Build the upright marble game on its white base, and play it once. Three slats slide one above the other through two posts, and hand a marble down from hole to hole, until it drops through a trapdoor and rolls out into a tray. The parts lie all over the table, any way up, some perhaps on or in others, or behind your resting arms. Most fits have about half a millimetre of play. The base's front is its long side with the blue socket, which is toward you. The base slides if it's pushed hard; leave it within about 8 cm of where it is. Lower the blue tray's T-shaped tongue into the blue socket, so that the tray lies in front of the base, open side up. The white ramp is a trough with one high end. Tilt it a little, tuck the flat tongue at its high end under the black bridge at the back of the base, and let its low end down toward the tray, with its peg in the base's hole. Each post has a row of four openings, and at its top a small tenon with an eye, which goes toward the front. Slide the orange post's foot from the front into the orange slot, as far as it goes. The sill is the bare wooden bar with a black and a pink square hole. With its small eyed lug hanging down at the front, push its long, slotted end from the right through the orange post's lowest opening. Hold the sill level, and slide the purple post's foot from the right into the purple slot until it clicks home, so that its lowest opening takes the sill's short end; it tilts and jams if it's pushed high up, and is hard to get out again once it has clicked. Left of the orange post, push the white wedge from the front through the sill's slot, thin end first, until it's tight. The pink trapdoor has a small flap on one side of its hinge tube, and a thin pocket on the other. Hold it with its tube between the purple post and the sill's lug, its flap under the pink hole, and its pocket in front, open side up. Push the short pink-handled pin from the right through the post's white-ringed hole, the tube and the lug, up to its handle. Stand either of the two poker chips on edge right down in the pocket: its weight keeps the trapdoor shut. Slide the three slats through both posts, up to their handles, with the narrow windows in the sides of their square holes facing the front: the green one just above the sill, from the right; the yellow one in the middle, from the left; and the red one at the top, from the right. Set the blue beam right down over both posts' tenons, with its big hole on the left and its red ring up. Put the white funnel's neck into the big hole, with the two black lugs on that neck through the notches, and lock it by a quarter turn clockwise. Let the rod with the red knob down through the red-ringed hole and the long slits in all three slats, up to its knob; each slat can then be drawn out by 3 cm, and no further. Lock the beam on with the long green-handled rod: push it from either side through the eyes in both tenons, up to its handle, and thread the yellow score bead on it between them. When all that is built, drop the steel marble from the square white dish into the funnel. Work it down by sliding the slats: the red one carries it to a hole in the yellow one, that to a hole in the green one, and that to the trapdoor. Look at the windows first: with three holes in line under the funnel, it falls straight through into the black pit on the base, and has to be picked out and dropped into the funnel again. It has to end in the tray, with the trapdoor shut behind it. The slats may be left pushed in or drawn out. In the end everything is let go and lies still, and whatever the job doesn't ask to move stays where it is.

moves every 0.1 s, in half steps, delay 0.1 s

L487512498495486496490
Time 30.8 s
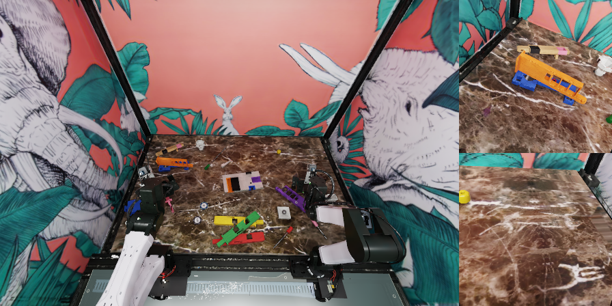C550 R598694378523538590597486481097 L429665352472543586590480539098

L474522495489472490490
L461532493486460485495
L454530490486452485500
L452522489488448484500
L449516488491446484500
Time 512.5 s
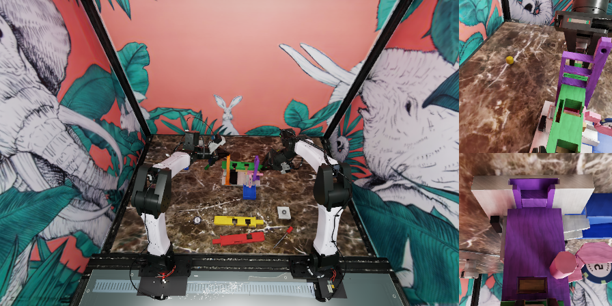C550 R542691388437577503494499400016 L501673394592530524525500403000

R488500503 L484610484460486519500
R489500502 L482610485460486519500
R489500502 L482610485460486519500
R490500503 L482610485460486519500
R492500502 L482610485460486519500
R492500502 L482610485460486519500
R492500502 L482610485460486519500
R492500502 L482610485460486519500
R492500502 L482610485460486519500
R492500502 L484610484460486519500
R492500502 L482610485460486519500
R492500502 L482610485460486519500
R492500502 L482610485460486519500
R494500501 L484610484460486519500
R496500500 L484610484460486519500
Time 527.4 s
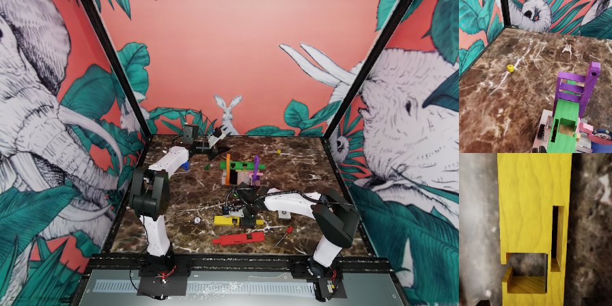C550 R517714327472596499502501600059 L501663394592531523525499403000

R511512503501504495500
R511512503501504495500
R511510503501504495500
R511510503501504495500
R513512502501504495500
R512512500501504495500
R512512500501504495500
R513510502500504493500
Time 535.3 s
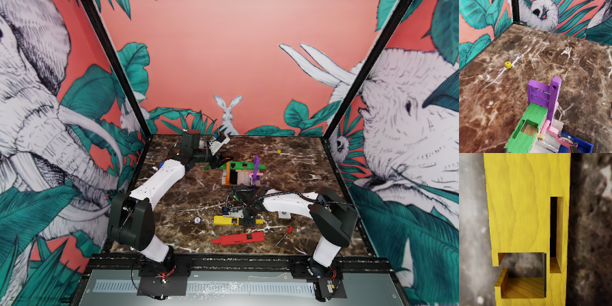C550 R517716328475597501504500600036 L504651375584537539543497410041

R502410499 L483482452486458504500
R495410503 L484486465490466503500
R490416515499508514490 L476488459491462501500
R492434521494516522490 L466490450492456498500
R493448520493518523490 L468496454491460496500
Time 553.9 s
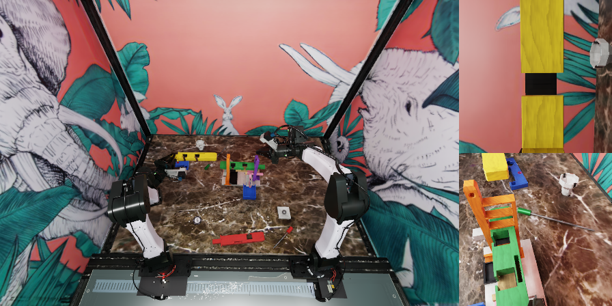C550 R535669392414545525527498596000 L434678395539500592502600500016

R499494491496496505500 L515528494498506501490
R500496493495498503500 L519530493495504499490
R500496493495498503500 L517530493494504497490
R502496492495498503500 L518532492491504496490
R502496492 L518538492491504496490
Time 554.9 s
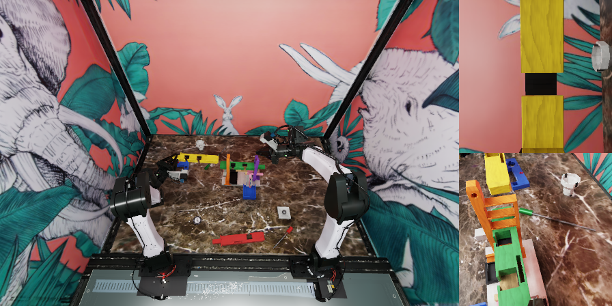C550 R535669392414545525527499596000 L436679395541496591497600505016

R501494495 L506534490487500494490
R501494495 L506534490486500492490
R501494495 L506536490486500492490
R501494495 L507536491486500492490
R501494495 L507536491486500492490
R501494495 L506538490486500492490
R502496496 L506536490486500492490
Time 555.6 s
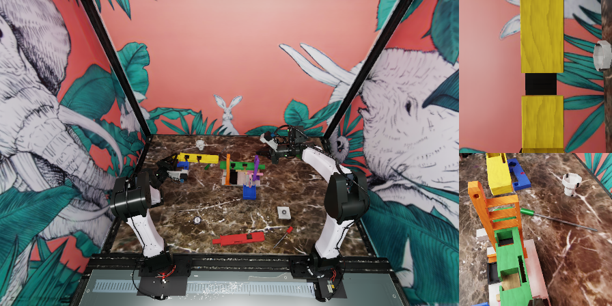C550 R534669391414545524527500596000 L436679395541496591497600506016

L506536490484500493490
L507536491484500493490
L506536490483500491490
L506536490483500491490
L506536490483500491490
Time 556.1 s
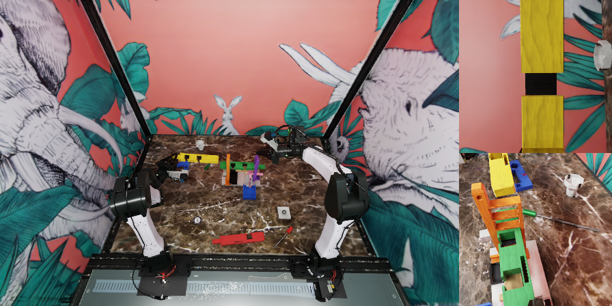C550 R535668391413544523526501596000 L436679395541496591496600506016

L506536490483500491490
L506536490483500491490
L507536491483500491490
L507532491486500492490
L504522495489500493490
L503518498491500493490
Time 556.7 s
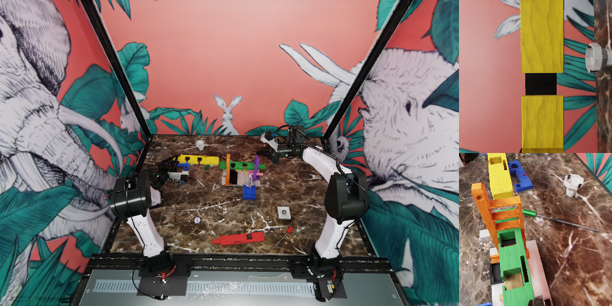C550 R535668391413544523526501596000 L437681394541498591498600503016

L503516498491500493490
L503516498492502495490
L503516498492502495490
R500506500 L503516498492502495490
R500512500 L503516498492502495490
R501520502 L503516498492502495490
R501526502 L503516498492502495490
R501532502 L501514497492500495490
R502538499 L501512497494500494490
R502542499497500499500 L501508497
R503546498494502497500 L502506499
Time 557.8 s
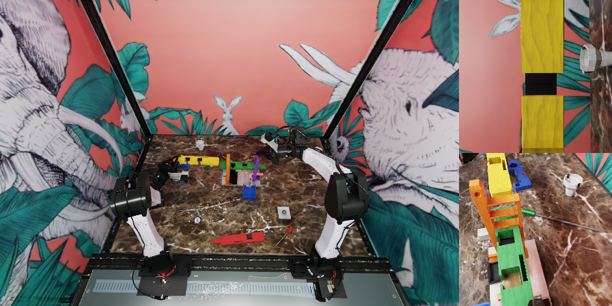C550 R535670391413544524526501596000 L437683394541500591499600500016

R503548498492502495500
R506548499491504493500
R506550499490504492500
R508552498488504491500
R509556499487506489500
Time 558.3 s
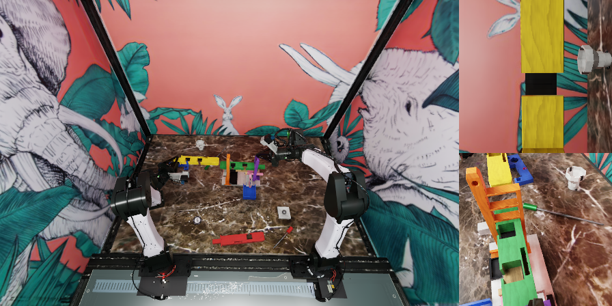C550 R535673391414545523527503596000 L437684394541500591500600499016

R510558497487506489500
R511566496483508487500
R513574495480508486500 L499496498
R515580494479508484500
R515586494476510484500
R517588493475510482500
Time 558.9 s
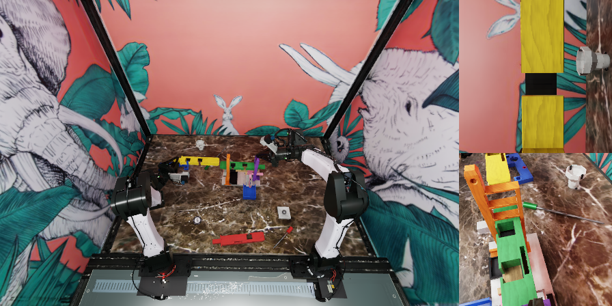C550 R535674391413545522527503596000 L437684394541500591501600499016

R517594493473510481500
R517598490473510481500
R517602490470512481500
R517600490472512479500
R517600490472512479500
R519602489472512479500
R519602489472512479500
R519602489472512479500
R519602489472512479500
R519602489472512479500
R519602489472512479500
R519602489470512481500 L506500503501502502490
R519602489470512481500 L511500507
R518602487470512481500 L514500508501504502490
R519600489470512481500 L518502510
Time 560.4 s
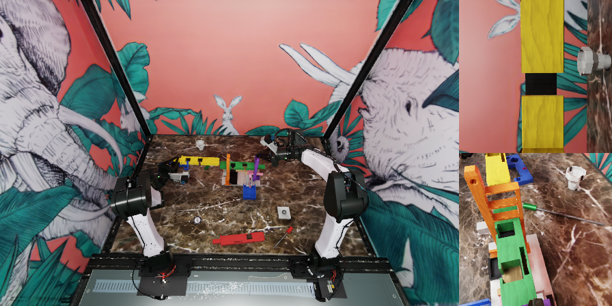C550 R535674391413544522526503596000 L438684394542500591501600499016

R518602487470512481500 L519502512501506502490
R519602489470512481500 L515500514
R519602489470512481500 L515498517503506501490
R518602487469512479500 L516498516503506501490
R518602487469512479500 L516498516
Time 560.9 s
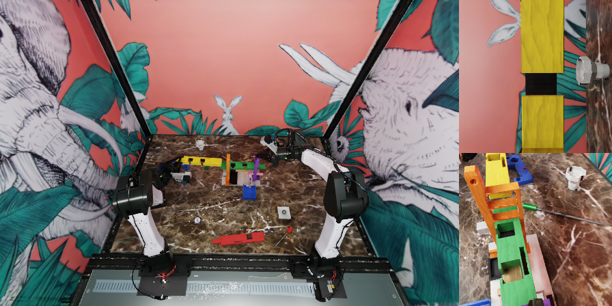C550 R535674391413544522526503596000 L441684395544500590501600499016

R519600489472512479500 L518496515503506501490
R517600490472512479500 L516494516503506501490
R517600490472512479500 L515498514
R519600489472512479500 L516500516503504501490
R519600489472512479500 L518500515503506501490
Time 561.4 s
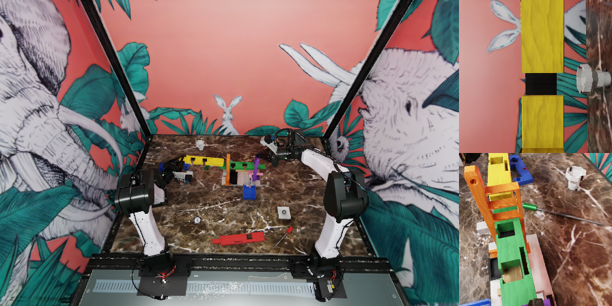C550 R535674391413544522526503596000 L443685396547500588501600499016

R519602489469512479500 L516498516503506501490
R518602487469512479500 L512494512
R519600489472512479500 L508492509
R517600490472512479500 L505494509
R517600490472512479500 L505494509
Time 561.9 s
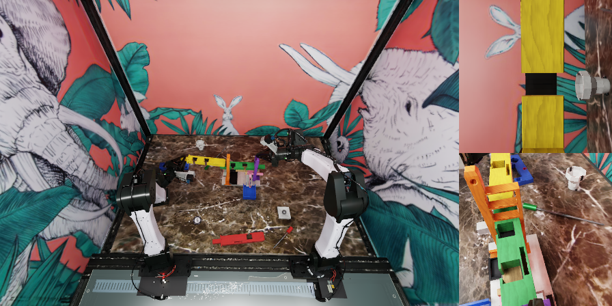C550 R535674391413544522526503596000 L445685397548500587501600499016

R519600489472512479500 L505494509
R519602489471512478500 L505494509
R519602489469512479500 L505494509
R519602489472512479500 L504494507
R517600490472512479500 L503498505
R517600490472512479500 L502502503
R519602489472512479500 L501502502
R518602487469512479500
R518602487469512479500
R519602489471512478500
R517600490472512479500
R517600490472512479500 L501502497500496500490
R517600490472512479500 L501502490498494501490
R519600489472512479500 L500502488497494499490
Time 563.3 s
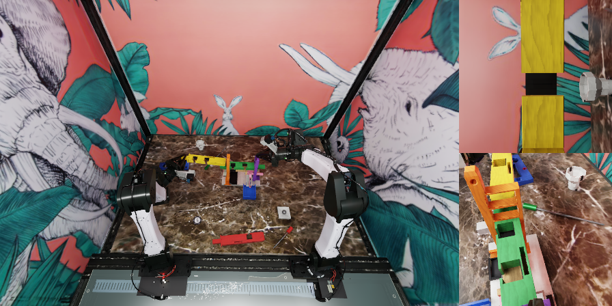C550 R535674391413544522526503596000 L446684398549499587501600501016

R519602489472512479500 L499502482497490499490
R518602487469512479500 L496494481500488500490
R518602487469512479500 L496490481501488502490
R518602487471512478500 L496488481502488503490
R517600490472512479500 L497488479502488503490
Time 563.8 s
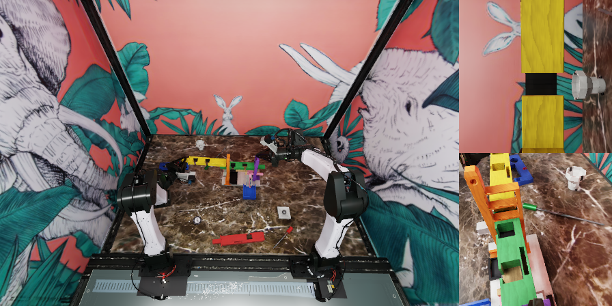C550 R535674391413544522526503596000 L446686396545501589502600498016

R517600490472512479500 L496488481504490502490
R517600490472512479500 L497488488505492504490
R519600489472512479500 L497488490505494504490
R519600489472512479500 L498488492505496504490
R518602487469512479500 L498488492505496504490
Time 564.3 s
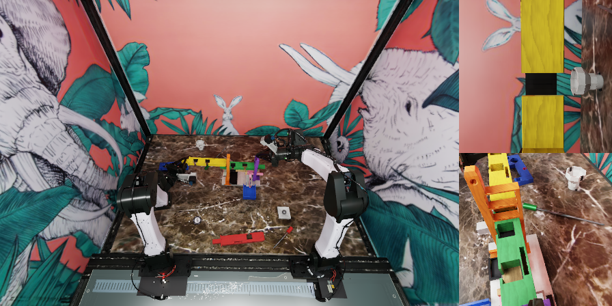C550 R535674391413544522526503596000 L446686394542502591502600497016

R518602487469512479500 L498488492505496504490
R519602489472512479500 L498488492505496504490
R517600490472512479500 L498488492505496504490
R517600490472512479500 L498488492505496504490
R518602487469512479500 L498488492505496504490
R518602487469512479500 L496488493505496504490
R519600489472512479500 L496488493
R517600490472512479500 L496488493
R517600490472512479500 L496488493
R519600489472512479500 L496488493
R518602487469512479500 L497488495
R518602487469512479500 L498490497
R519602489472512479500 L499492498
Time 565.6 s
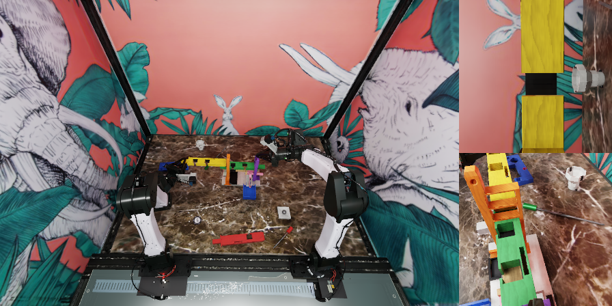C550 R535674391413544522526503596000 L446686394541501591501600498016

R517600490472512479500 L501494497
R517600490472512479500 L501494497
R518602487469512479500 L502494499
R518602487469512479500 L502494499
R519602489472512479500 L502494499
R517600490472512479500 L502494499
R517600490472512479500 L502494499
R518602487469512479500 L502494499
R518602487469512479500 L502496499
R519600489472512479500
R517600490472512479500
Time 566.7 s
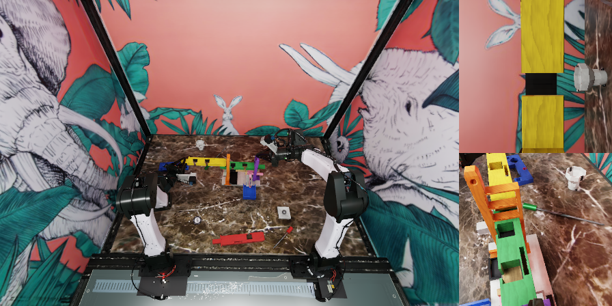C550 R535674391413544522526503596000 L446685393540501592500600499016

R517600490472512479500
R519602489472512479500 L502498499
R518602487471512478500 L504498500
R518600487469512479500 L505498501
R518602487469512479500 L506496503500502500490
R519600489472512479500 L504496502
R517600490472512479500 L505496504
R517600490472512479500 L505500504
R519600489472512479500 L502502503
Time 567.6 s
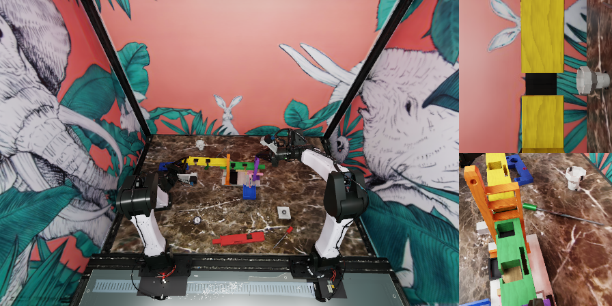C550 R535674391413544522526503596000 L447684393541500591500600500016

R519602489472512479500 L498502504
R518602487469512479500 L498502504
R518602487469512479500 L498502504
R519602489469512479500 L498502504
R517600490472512479500 L498502504
R517600490472512479500 L498502504
R517600490472512479500 L498502504
R519600489472512479500 L498502504
R519602489472512479500 L498502504
R518602487469512479500 L498500504
R518602487469512479500 L498498504
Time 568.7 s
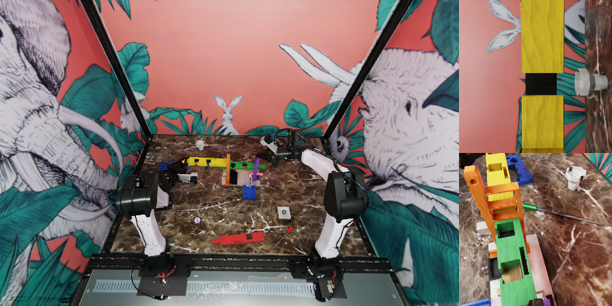C550 R535674391413544522526503596000 L448685393541501591500600499016

R518602487471512478500
R517600490472512479500
R517600490472512479500
R517600490472512479500
R518602487472512479500 L505498501
R519602489469512479500 L512500500
R518602487469512479500 L512500500
R518600487469512479500 L515502498
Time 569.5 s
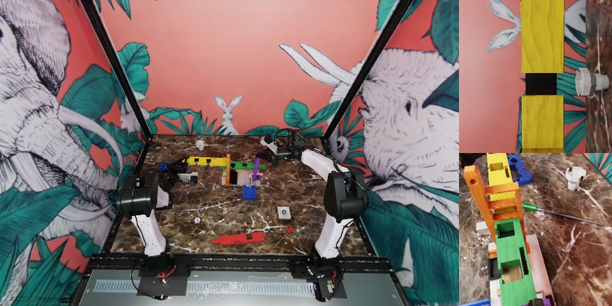C550 R535674391413544523526503596000 L448684394541501591500600499016

R519600489472512479500 L517502497
R517600490472512479500 L515502498
R517600490472512479500 L514502496
R516600488472512479500 L508502498
R518600487469512479500 L502502496
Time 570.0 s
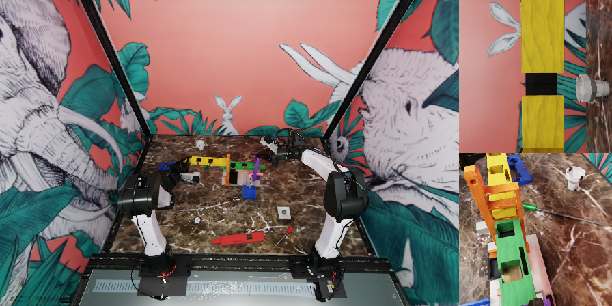C550 R535674391413544523526503596000 L450684394542501591500600499016

R518602487469512479500 L501502497
R518600487469512479500 L502504496
R516600488472512479500 L502502496
R516600488472512479500 L502502496
R517600490472512479500 L502502496
R518602487469512479500 L502502496
R518602487469512479500 L502502496
R518600487469512479500 L501504497
R516600488472512479500 L501502497
R516600488472512479500 L500502496
R516600488472512479500 L500502496
R518602487469512479500 L500502496
R518602487469512479500
R518602487469512479500 L501504497
R517600490472512479500
R516600488472512479500
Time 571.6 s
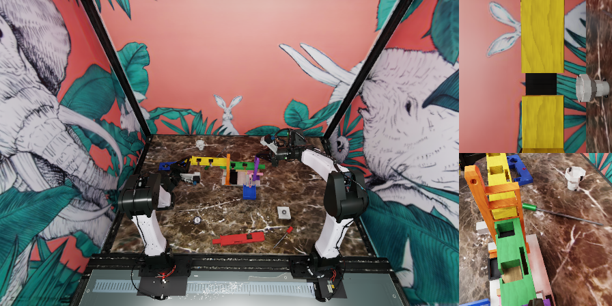C550 R535674391413544523526503596000 L451684394541501591500600499016

R516600488472512479500
R518600487469512479500 L506502499500500500509
R518602487469512479500 L512498500
R518600487469512479500 L512500500
R516600488472512479500 L513500499
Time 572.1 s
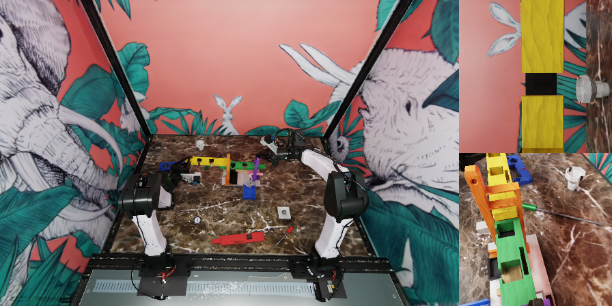C550 R535674391413544523526503596000 L452684394541500591500600500016

R516600488472512479500 L513500499
R516600488472512479500 L513500499
R518602487469512479500 L516500500
R518602487469512479500 L516498500
R518602487469512479500 L515498498
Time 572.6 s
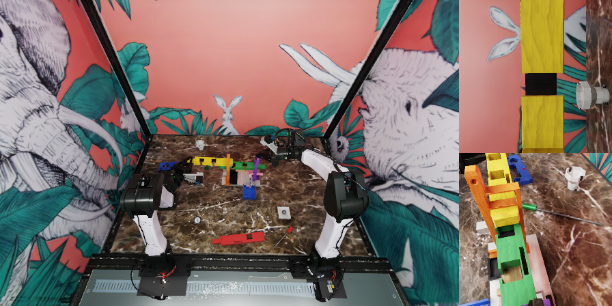C550 R535674391413544523526503596000 L454684394541500591500600500016

R516600488472512479500 L515500498
R516600488472512479500 L515500498
R516600488472512479500 L516500500
R518602487469512479500 L516500500
R518602487469512479500 L516498500
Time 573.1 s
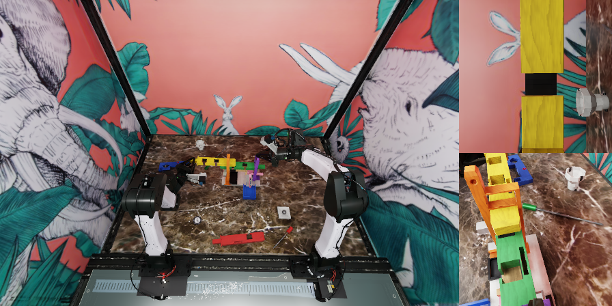C550 R535674391413544523526503596000 L458684393541500591500600500016

R518600487469512479500 L513500499
R516600488472512479500 L515500498
R516600488472512479500 L515500498
R516600488472512479500 L515500498
R518602487469512479500 L516500500
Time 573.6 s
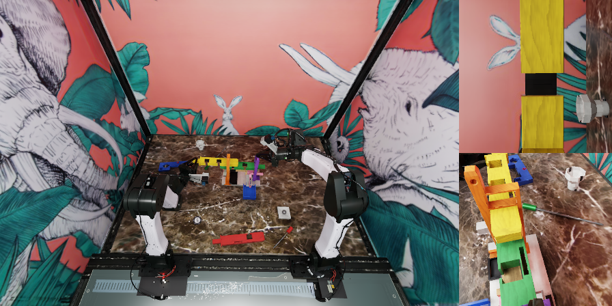C550 R535674391413544523526503596000 L461684393541500591500600500016

R518602487469512479500 L516500500
R518600487469512479500 L516500500
R516600488472512479500 L516500500
R516600488472512479500 L516500500
R516600488472512479500 L514500501
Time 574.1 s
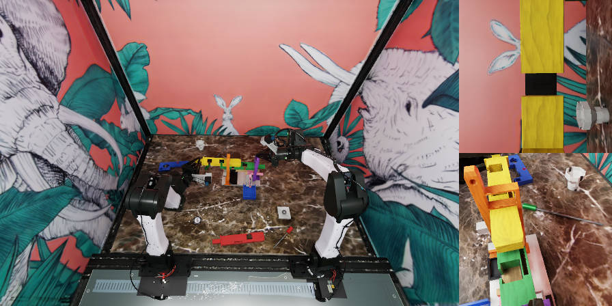C550 R535674391413544523526503596000 L464684393541500591499600500016

R518600487469512479500 L516500500
R518602487469512479500 L516500500
R518600487469512479500 L516500500
R516600488472512479500 L517500502
R516600488472512479500 L517500502
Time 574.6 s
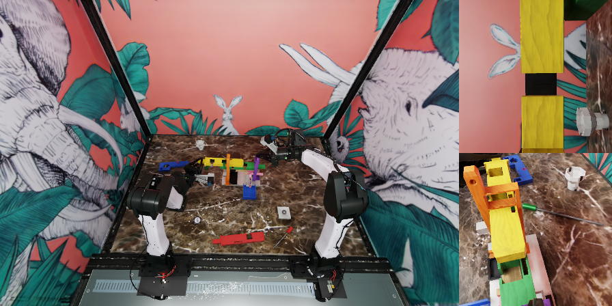C550 R535674391413544523526503596000 L467684393541500591499600500016

R516600488472512479500 L517500502
R518600487469512479500 L517500502
R518602487469512479500 L520500502
R518600487469512479500 L518500503
R516600488472512479500 L520500502
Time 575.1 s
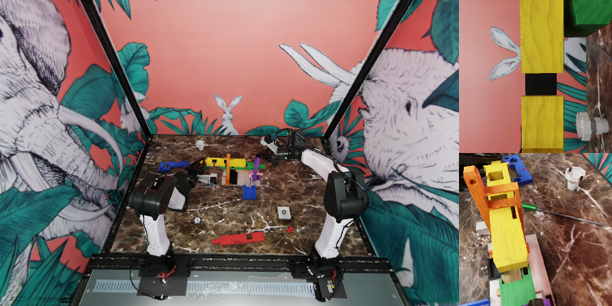C550 R535674391413544523526503596000 L470684392540500592499600500016

R516600488472512479500 L521500504
R516600488472512479500 L521500504
R518600487469512479500 L522500506
R518602487469512479500 L522502506
R518602487469512479500 L522500506
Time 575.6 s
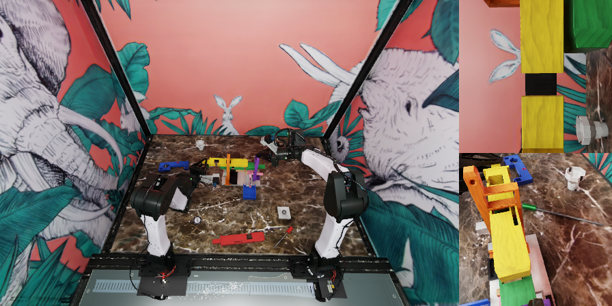C550 R535674391413544523526503596000 L473684392539501592499600500016

R516600488472512479500 L522502506
R516600488472512479500 L525502506
R516600488472512479500 L525502506
R518602487469512479500 L525502506
R518602487469512479500 L525502506
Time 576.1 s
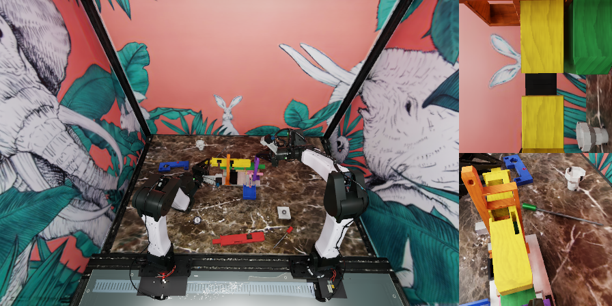C550 R535674391413544523526503596000 L476684392539501592499600500016

R518600487469512479500 L523502507
R516600488472512479500 L518502508
R516600488472512479500 L514502508
R516600488472512479500 L511502507
R518602487469512479500 L511502507
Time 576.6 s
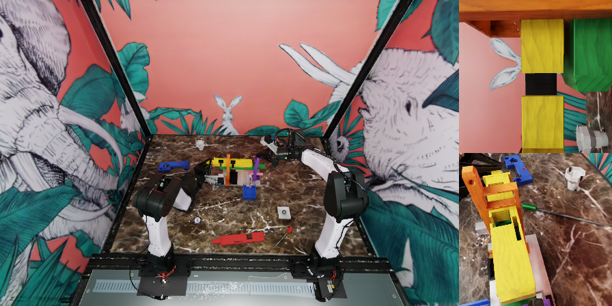C550 R535674391413544523526503596000 L478684392539501592499600500016

R518602487469512479500 L510502506
R518602487469512479500 L506502503
R516600488472512479500 L503502501
R516600488472512479500
R516600488472512479500
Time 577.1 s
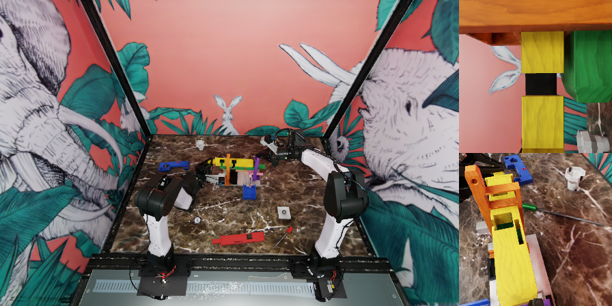C550 R535674391413544523526503596000 L479684393540501592499600500016

R518602487469512479500 L504504502498502497500
R518602487469512479500 L508504502
R518600487469512479500 L513504502498504497500
R516600488472512479500 L517502502
R516600488472512479500 L517502502
R516600488472512479500 L516504500
R518600487469512479500 L514504501
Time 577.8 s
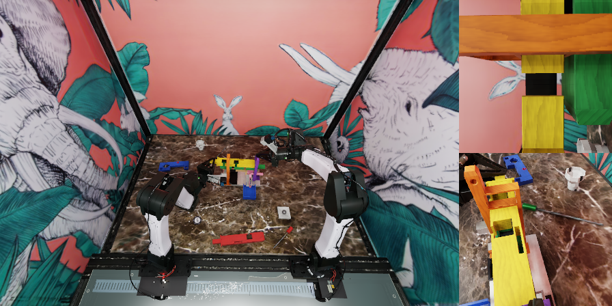C550 R535674391413544523526503596000 L482684393542501591499600500016

R518602487469512479500 L516504500
R518600487469512479500 L518502499
R516600488472512479500 L518502499
R516600488472512479500 L518502499
R516600488471512478500 L516502500
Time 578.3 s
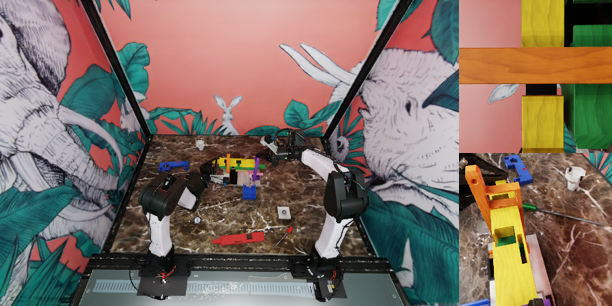C550 R535674391413544523526503596000 L485684393542501591500600499016

R518602487469512479500 L516502500
R518600487469512479500 L510502501
R519600489472512479500 L504504502
R517600490472512479500 L501502502
R516600488472512479500
